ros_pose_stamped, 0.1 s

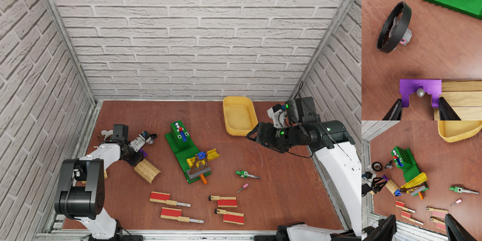R 278 -196 301, 45 42 -79, -7 -86 -50, 69. L 357 262 54, 41 -23 -88, -66 -74 -11, 45. Camera -131 70 901, 63 0 -77, 0 -100 0
right_pose: {position: {x: 0.2776, y: -0.1958, z: 0.3007}, orientation: {x: -0.942, y: 0.092, z: -0.213, w: 0.244}}
right_gripper: {position: 0.0685}
left_pose: {position: {x: 0.3570, y: 0.2623, z: 0.0544}, orientation: {x: 0.902, y: -0.357, z: 0.241, w: 0.033}}
left_gripper: {position: 0.0453}

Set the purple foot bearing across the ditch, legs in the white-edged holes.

right_pose: {position: {x: 0.2760, y: -0.1511, z: 0.3078}, orientation: {x: -0.934, y: 0.108, z: -0.154, w: 0.305}}
right_gripper: {position: 0.0700}
left_pose: {position: {x: 0.3542, y: 0.2464, z: 0.0823}, orientation: {x: 0.872, y: -0.393, z: 0.291, w: -0.021}}
left_gripper: {position: 0.0385}
